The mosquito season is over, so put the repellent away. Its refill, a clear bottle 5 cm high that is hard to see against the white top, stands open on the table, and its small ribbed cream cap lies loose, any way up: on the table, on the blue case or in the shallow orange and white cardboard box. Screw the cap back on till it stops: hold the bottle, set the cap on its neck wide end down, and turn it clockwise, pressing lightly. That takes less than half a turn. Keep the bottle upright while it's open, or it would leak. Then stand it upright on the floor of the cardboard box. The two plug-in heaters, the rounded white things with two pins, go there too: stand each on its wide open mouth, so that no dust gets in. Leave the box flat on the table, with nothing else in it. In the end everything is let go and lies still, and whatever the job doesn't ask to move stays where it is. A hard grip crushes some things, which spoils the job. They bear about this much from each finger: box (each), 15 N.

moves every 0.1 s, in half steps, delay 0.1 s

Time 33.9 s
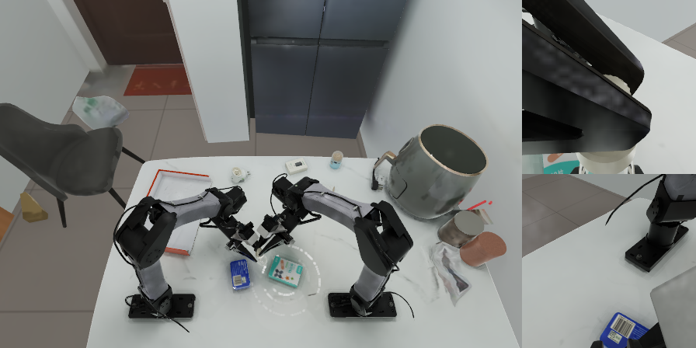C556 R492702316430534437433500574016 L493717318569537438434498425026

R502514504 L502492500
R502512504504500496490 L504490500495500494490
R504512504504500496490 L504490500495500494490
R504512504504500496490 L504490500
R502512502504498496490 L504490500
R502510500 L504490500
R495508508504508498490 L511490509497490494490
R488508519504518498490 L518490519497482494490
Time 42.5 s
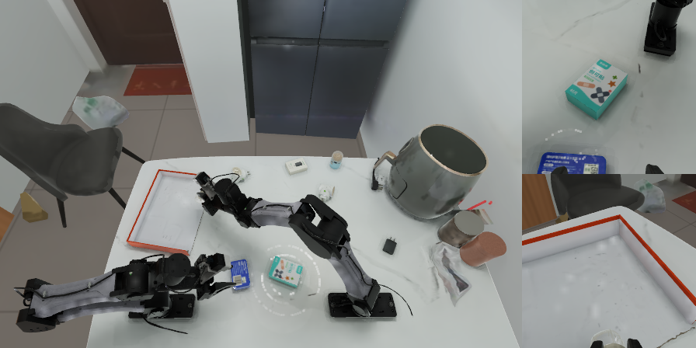C556 R437717379423537552557501582016 L475707302584550519525496403047

R429558579497504488490 L499504508
R445550555497500490490 L498506502
R455542540497498494490 L498508500
R475546516497496492490 L498506500
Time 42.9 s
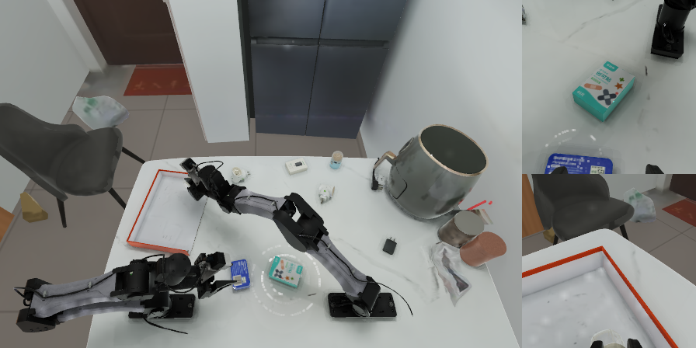C556 R425717393425534557560500580016 L475707303584550522527497404047

R486548503495496490490 L500504500
R493552495495494490490
R493550493495494490490
R493548493495494492490
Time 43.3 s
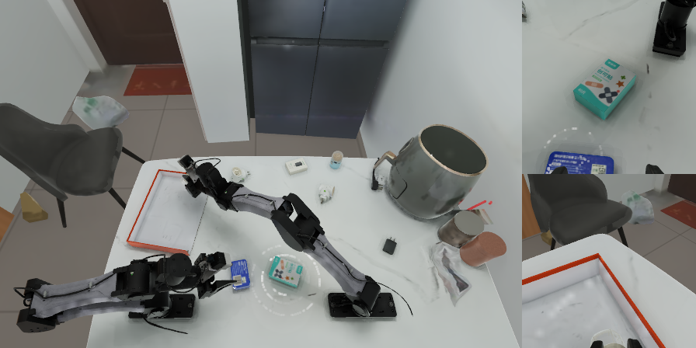C556 R424717395425534557561500579016 L475707304583550522527497404047

R493548493495494492490
R493544493495494492490
R495530492497494494490
R495508494
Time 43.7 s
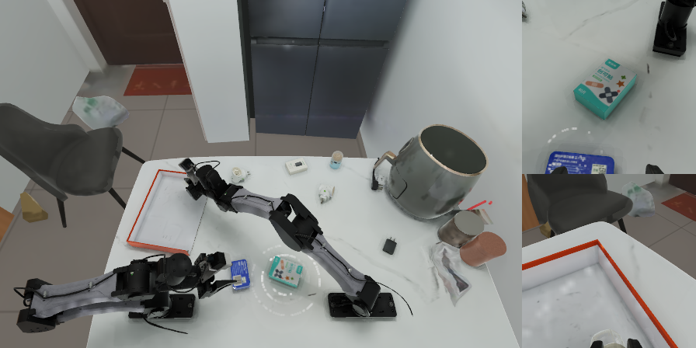C556 R424723395426537556561499579016 L475707304583551522527497404047

R496490496
R494486497
R496488496
R498490498
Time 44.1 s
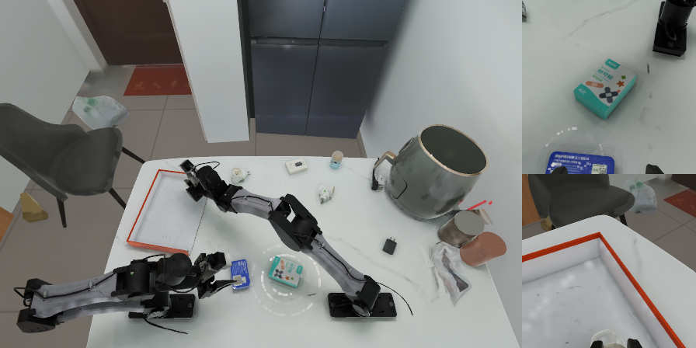C556 R424724394426538555560499580016 L475707304583551522527497404047

R498494498
R500494500
R500494500
R500494500
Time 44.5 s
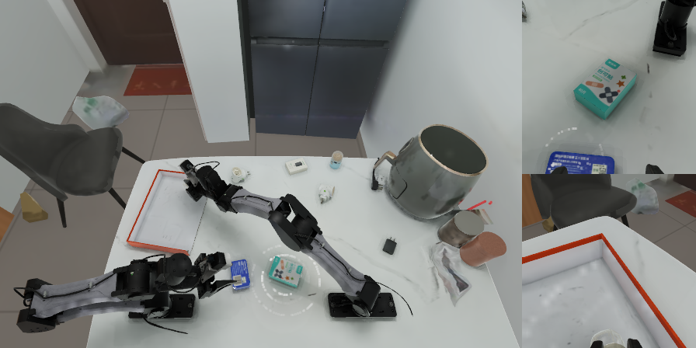C556 R423724394426538555559499581016 L475707304583551522527497404047

R500494500
R500494500
R500494500
R500494500
R500494500
R500496500
R500494500
R500494500
R505510492493502491490
R510526481484502479490
R512530473480500474490
R511522471479502472490
R512518473480502474490
R511520467479502472490
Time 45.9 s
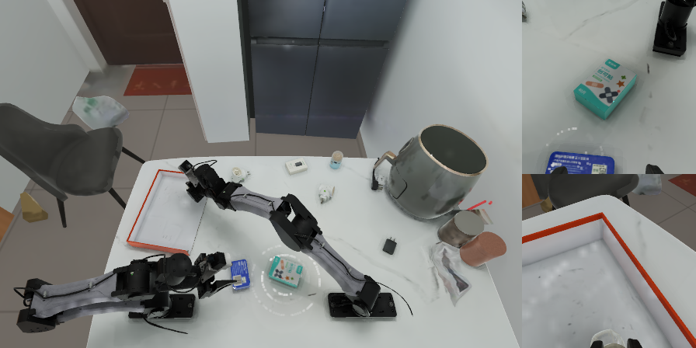C556 R425726393429548552559499581016 L475707304583550522527497404047

R505522465482500476490
R499528466484500477490
R496542474488502483490
R495558484491502489490
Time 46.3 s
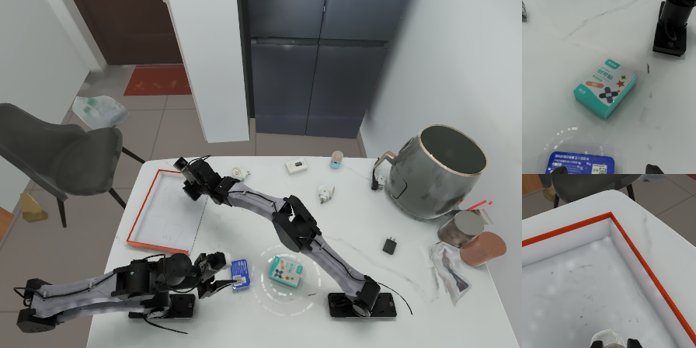C556 R424721390431554549557499582016 L475707304583550522527497404047

R503584488491504487490
R507594489489504485490
R507584489491504487490
R507572489491504489490
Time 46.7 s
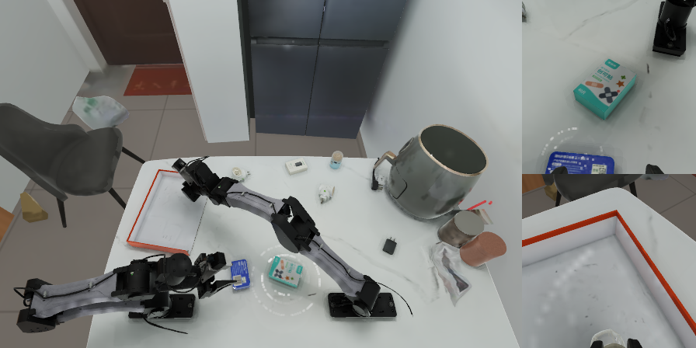C556 R423723389432555548557499582016 L475707304583550522527497404047

R507568489491504489490
R507564491491504489490
R507564491491504491522
R505564492491504491522
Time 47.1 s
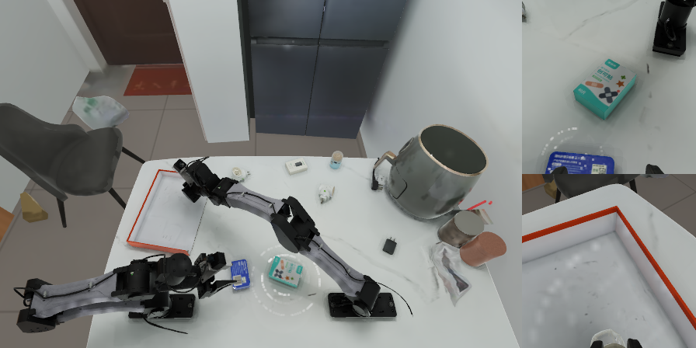C556 R423724389432556548557499582017 L475707304583550522527497404047

R505560492493504491518
R505548492495504492500
R503528494497502494500
R502506498
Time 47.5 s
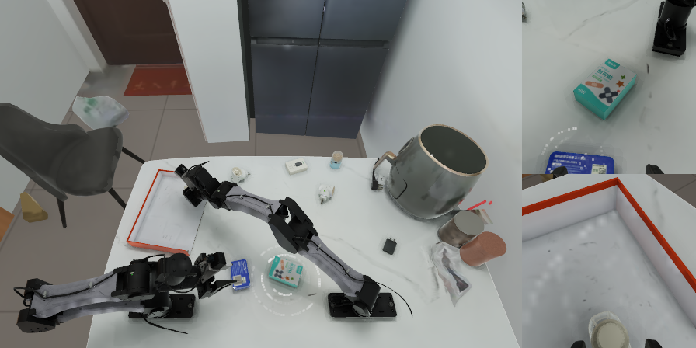C556 R424732388435560547558499582036 L475707304583551522527497404047

R500492502
R500490504
R512462497500502502500
R525436492502506504500
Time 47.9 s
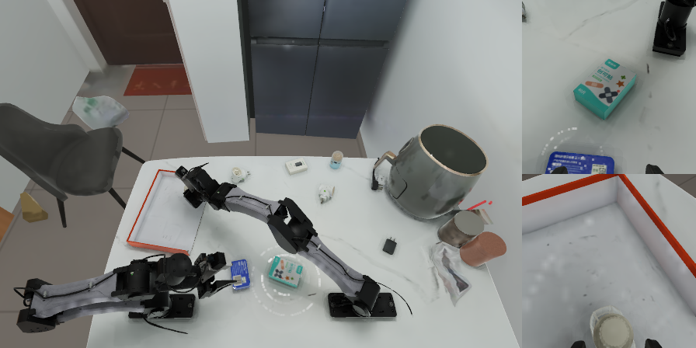C556 R424733388436561547558499581036 L475707304583551522527497404047

R565412486500518504540
R595368488505528510540
R618352498507542515524
R631364511512550517505
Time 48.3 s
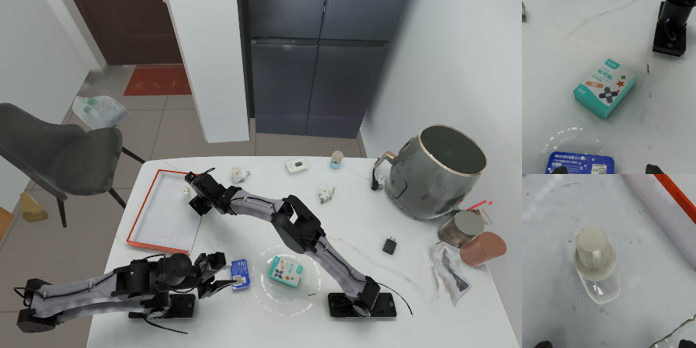C556 R437735383445568548564498577076 L475707304583551522527497404047

R643408509507556513500
R658454510501558506500
R666476511498558502500
R668472511498558500500
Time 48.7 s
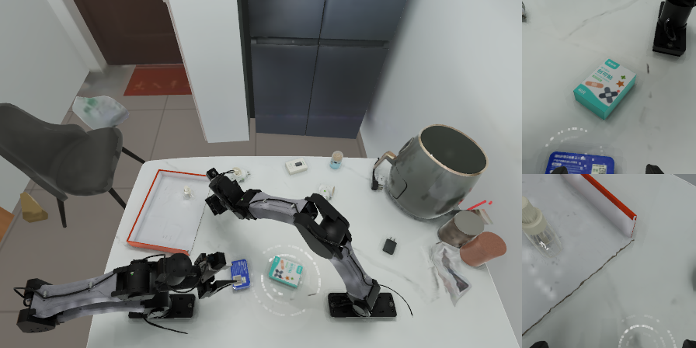C556 R455727380455567559579498562080 L475707304583551522527497404047

R663462510500558502500
R661458506502558502500
R667466499500558500500
R672478495498558496500
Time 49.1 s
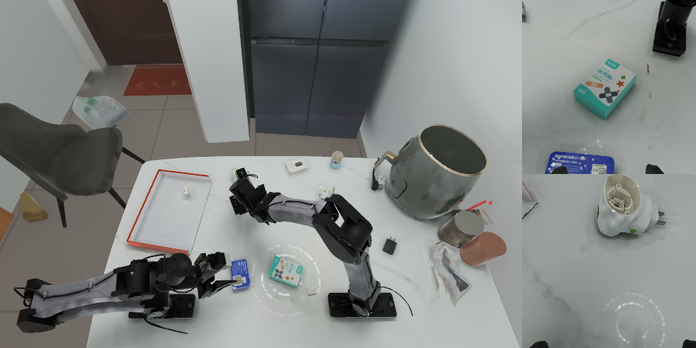C556 R482729380477571567594497535080 L475707304583550522527497404047

R676486491495556492500
R676490489493556493500
R675492485493554491500
R675492483493554491500
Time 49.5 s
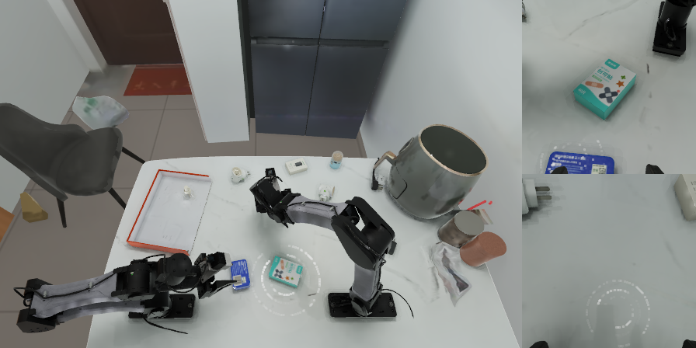C556 R507730380497573568600496508080 L475707304583551522527497404047

R673494481493552491500
R669496479493552489500
R653494479493546491500
R637494478493540491500
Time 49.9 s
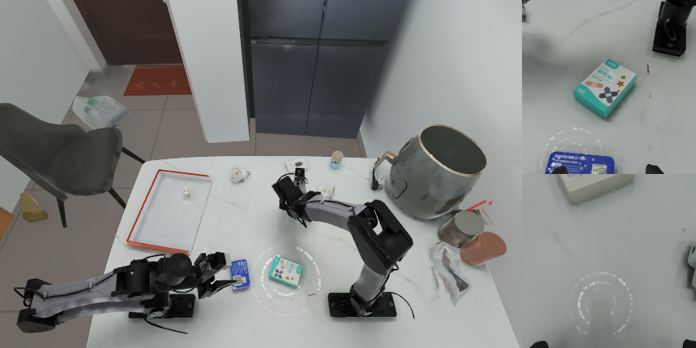C556 R531732379517575564598493482080 L475707304583551522527497404047

R607490479493530493500
R585488480495522492500
R555486481495514492500
R538486481497508492500
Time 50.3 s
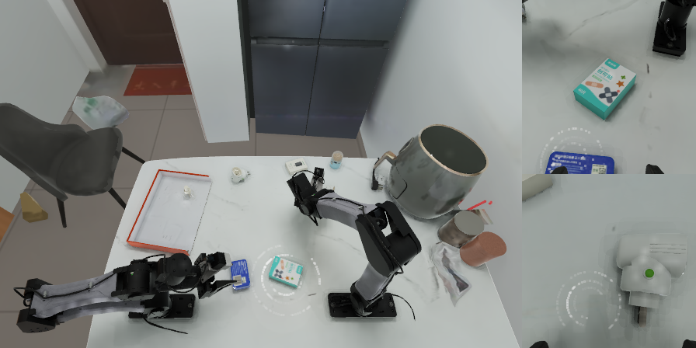C556 R544733379527576559594491468080 L475707304583551522527497404047

R528486481497506494500
R524484482497504494500
R524484482497504494500
R524484482497504494500
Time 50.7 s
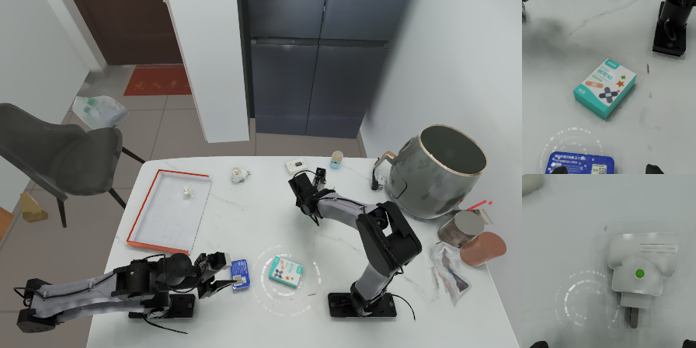C556 R546733379529576558594490467080 L475707304583551522527497404047

R523486486497504494500
R517494488
R509500493
R504502496
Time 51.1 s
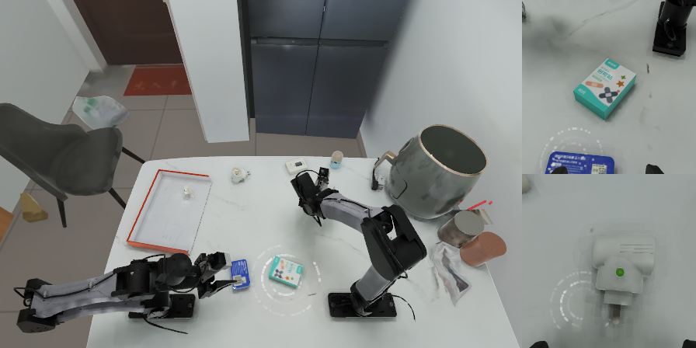C556 R548730377531576558593488465080 L475707304583550522527497404047

hold
hold
hold
hold
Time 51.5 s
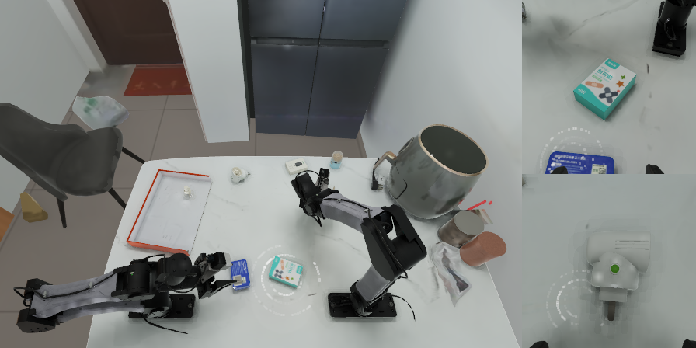C556 R549731376532576557593487465080 L475707304583550522527497404047

R504510524504502504500
R512520545508506505500
R519536559507506505500
R518554565504504502500
R511556557500500502500
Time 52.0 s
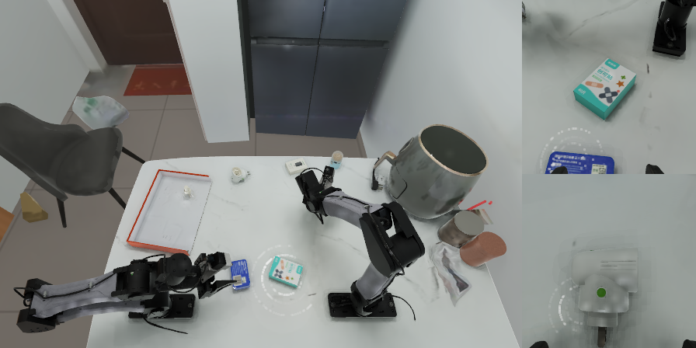C556 R553733380535575556591489459080 L475707304583550522527497404047

R503548554
R496538549502494504500
R494534545502492504500
R487524533500492504500
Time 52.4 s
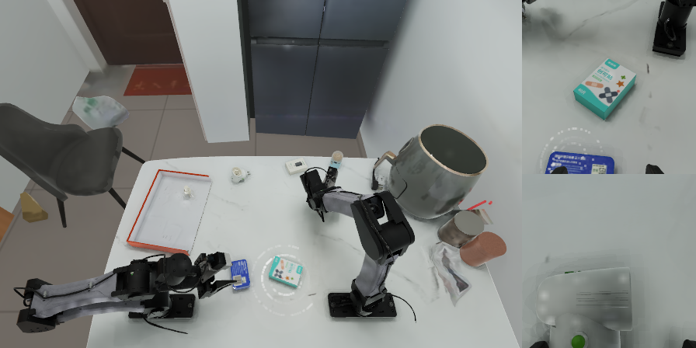C556 R558741384538575554589486456080 L475707304583550522527497404047

R482512526500492504500
R478506522503492506500
R478506522503492506500
R478506522503492506500
R478506522503492506500
R478506522501492506460
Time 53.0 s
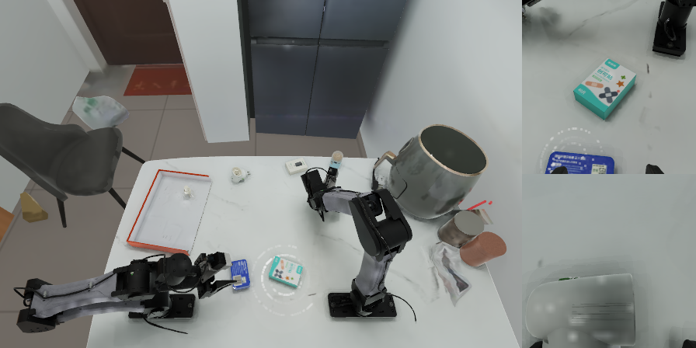C556 R559742385539575553589486456080 L475707304583550522527497404047

R480506520500492504460
R485504513500494502460
R491502507500496502460
R494502503500498502460
